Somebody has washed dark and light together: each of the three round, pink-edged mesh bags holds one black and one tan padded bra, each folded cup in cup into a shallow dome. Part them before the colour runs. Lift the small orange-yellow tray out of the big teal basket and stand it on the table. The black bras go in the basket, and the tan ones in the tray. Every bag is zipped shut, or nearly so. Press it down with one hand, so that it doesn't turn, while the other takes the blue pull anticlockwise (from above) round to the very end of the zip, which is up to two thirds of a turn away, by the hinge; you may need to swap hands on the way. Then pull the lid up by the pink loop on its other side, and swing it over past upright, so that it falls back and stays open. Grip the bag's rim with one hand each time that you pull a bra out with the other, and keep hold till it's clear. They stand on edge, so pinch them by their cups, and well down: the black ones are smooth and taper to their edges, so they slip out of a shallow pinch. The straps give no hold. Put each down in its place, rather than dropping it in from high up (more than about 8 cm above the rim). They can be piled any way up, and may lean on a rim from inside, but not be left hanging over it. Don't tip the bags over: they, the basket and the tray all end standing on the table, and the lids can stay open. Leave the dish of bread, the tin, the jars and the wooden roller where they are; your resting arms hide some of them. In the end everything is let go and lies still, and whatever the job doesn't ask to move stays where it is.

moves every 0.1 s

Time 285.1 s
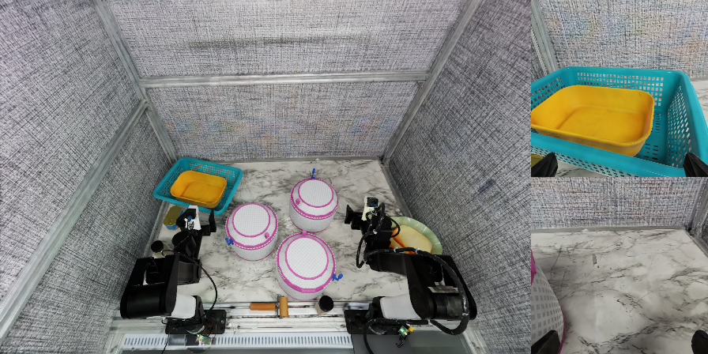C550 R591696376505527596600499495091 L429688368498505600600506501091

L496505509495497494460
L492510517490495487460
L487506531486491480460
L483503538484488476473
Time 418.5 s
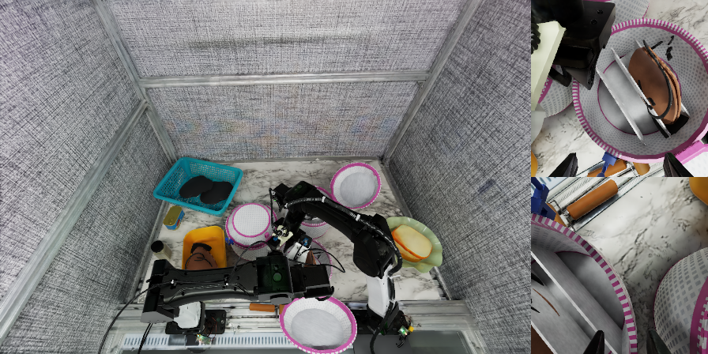C550 R509694329467585458421500561028 L515671306518585549587509452061

R499511502500501500500
R499506502500501500488
R500504501500501499488
R500504500499501499494
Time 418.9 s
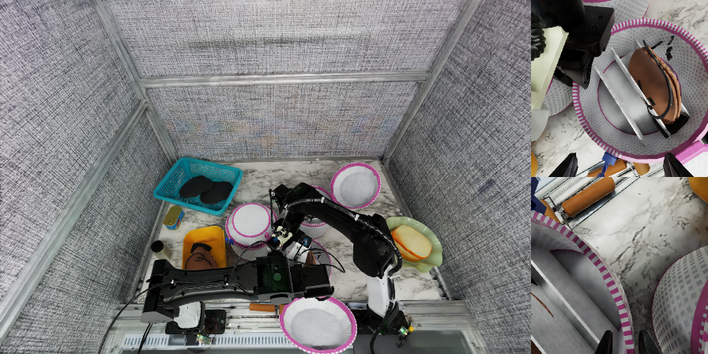C550 R509695330467585459421499561017 L515671306518585549587509452061

R501504500
R501503500
R501503499
R501504500500501499484
R500504501500502499484
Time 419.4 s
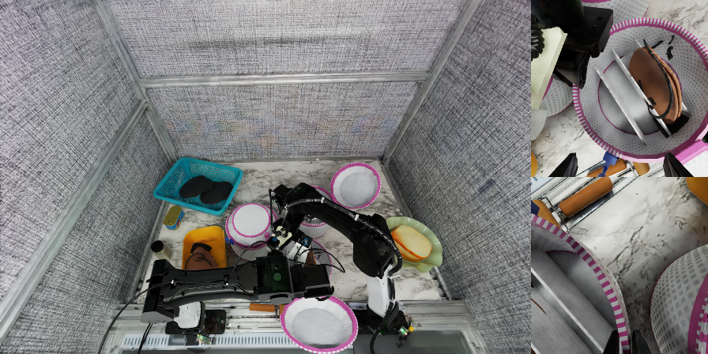C550 R508695330466585459422498562007 L515671306518585549587509452061

R504504508501507498494
R507504516502512498494
R511504522502518498494
R514504527502523498494
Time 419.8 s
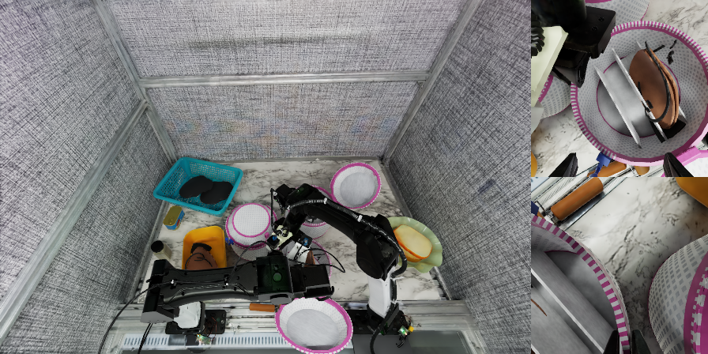C550 R508695332461584463428497569007 L515671306518585549587509452061

R521504530502528497494 L501499500
R527505530501531495494 L502499500500500499500
R530506524499530494494 L512503503
R528504520498529494495 L520509507500501499500
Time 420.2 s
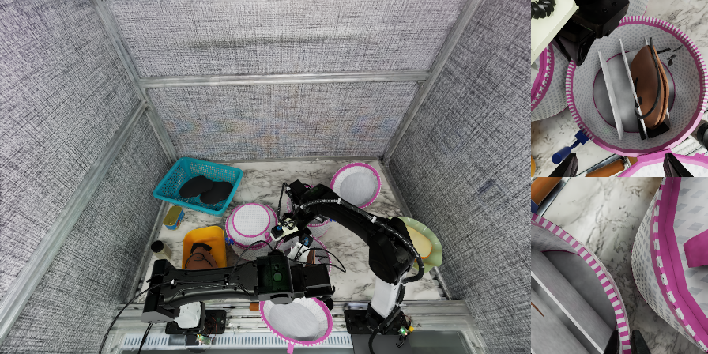C550 R514695339452584476448495585007 L517671306519585549587508452061

R526504515498525495495 L529514510
R525504512498522495495 L531516513
R520504507497516495495 L533515514
R516503504497511495495 L533514514
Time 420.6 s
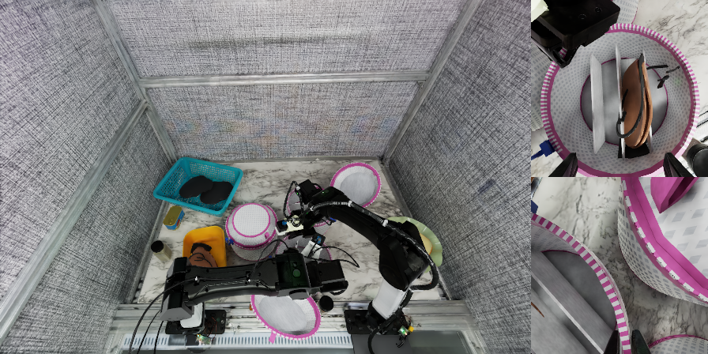C550 R518695342449584484464495593007 L526676310519585549587508452061

R509502500496506496495 L534515515500502500500
R506502496496504497495 L534517516
R506502496496503497495 L523512512
R506502496496503497495 L512507506
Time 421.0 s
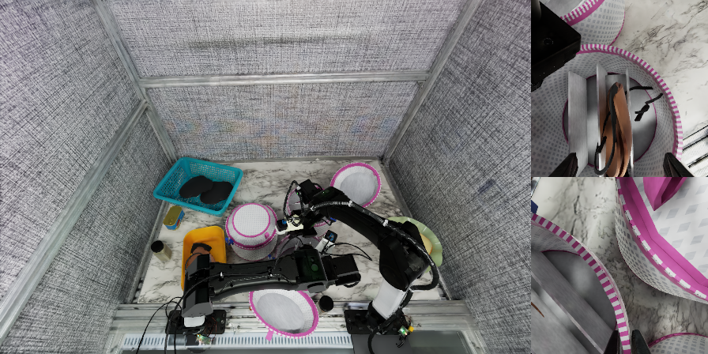C550 R518695342449584484465496594007 L536681314519585549587509451061

R507502496496503497495 L503501502
R507502496496503497495 L501499502
R507502497496503497495
R506502496496503497495
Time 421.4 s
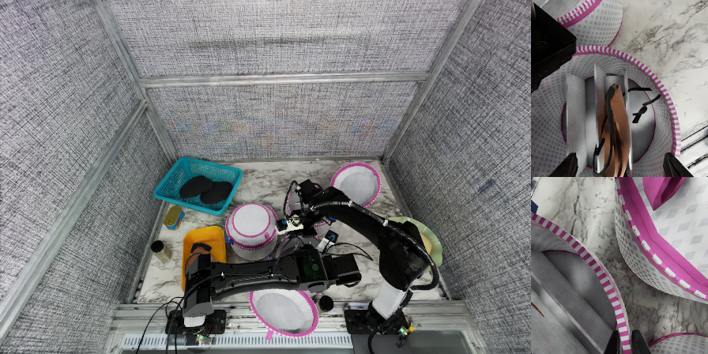C550 R518695342449584485466496594007 L536681314520585549586509450061

R506502496496503498495
R506502496497502498495
R506502496497502498495
R505502495497501498495
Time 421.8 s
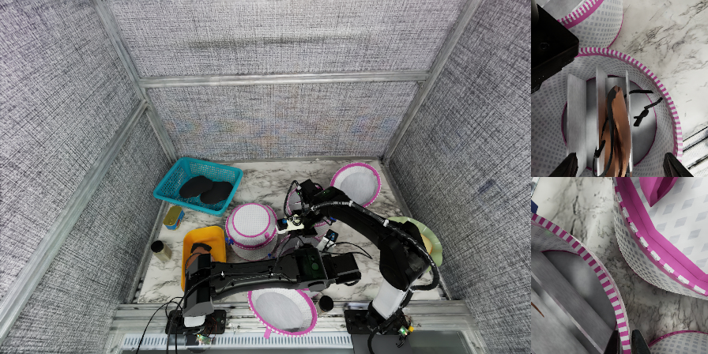C550 R519695342449584485467497595007 L536681315520585549586508450061

R504502496498501498495
R503502496
R503502496
R502502497
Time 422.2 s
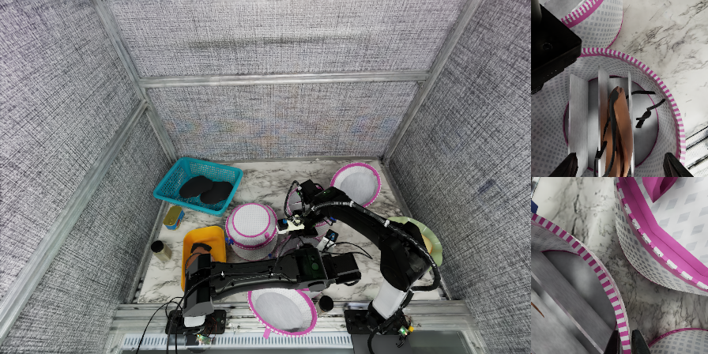C550 R519695342449585485468498595007 L536681315520585549586508450061

R501502497
R501501498
R501501498
R501501498
R501501498
R501501498
R501501498
R501501498
R501501498
R501501498
R501501498
R501501498 L501505502500500499500
R501501499 L503510504500500498500
R501501499 L504519505
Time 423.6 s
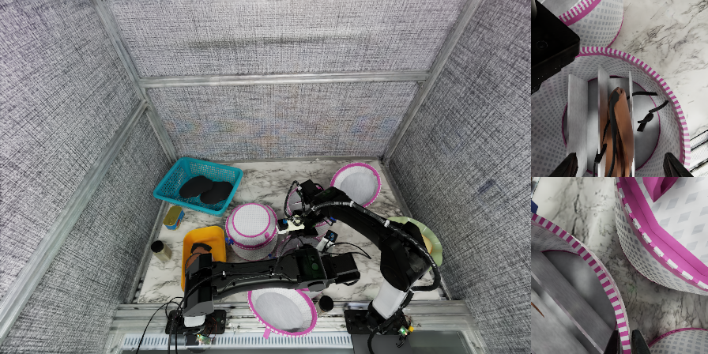C550 R519695342449585485468498595007 L536682315520585549586508450061

R501501499 L505524505501500497500
R501501498 L506530504501500497500
R501501499 L507534504
R501501499 L507528505500500497500
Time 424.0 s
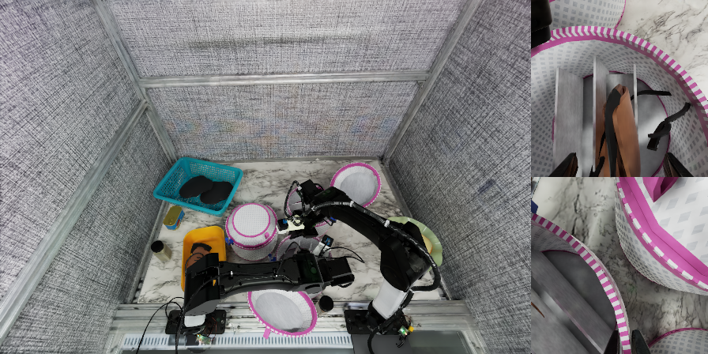C550 R519695342449585485468498595007 L535694316519585549587509451061

R501501499 L506524505500500498500
R501501498 L505517503
R501501499 L503515501
L501512498
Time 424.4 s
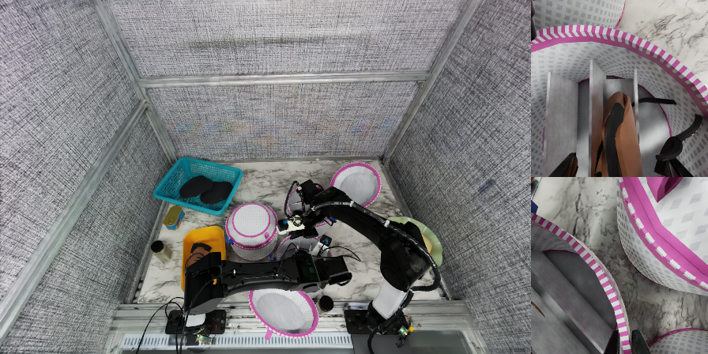C550 R519695342449585484467498594007 L537697318521584549587506452061

L500511497500501503500
L499511497499501504500
L499510497499501504500
L499510497499501504500
L499510497499501504500
L499509498500501503500
